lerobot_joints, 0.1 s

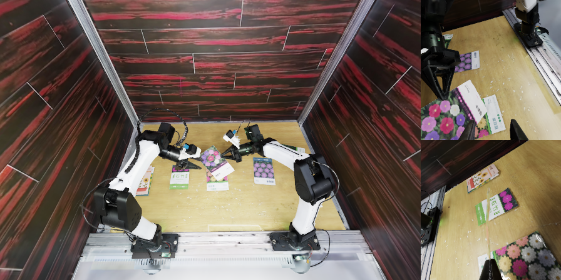R joints 22 108 75 -19 -60 -17, 349 -5 172, -4 91 -40, 87 -17 -47, 2. L joints -13 88 82 -76 61 91, 247 102 271, -12 -87 -49, -96 22 -15, 35. Camera -126 50 892, 63 1 -78, -1 -100 -2
{"right_j1.pos": 21.7, "right_j2.pos": 107.6, "right_j3.pos": 75.1, "right_j4.pos": -19.2, "right_j5.pos": -59.8, "right_j6.pos": -17.1, "right_grip.pos": 2, "left_j1.pos": -13.0, "left_j2.pos": 88.2, "left_j3.pos": 82.3, "left_j4.pos": -75.7, "left_j5.pos": 60.7, "left_j6.pos": 90.9, "left_grip.pos": 37}

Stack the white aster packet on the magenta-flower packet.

{"right_j1.pos": 26.2, "right_j2.pos": 108.5, "right_j3.pos": 66.8, "right_j4.pos": 11.5, "right_j5.pos": -54.2, "right_j6.pos": 21.5, "right_grip.pos": 0, "left_j1.pos": -12.9, "left_j2.pos": 89.1, "left_j3.pos": 82.3, "left_j4.pos": -76.1, "left_j5.pos": 60.8, "left_j6.pos": 90.3, "left_grip.pos": 37}
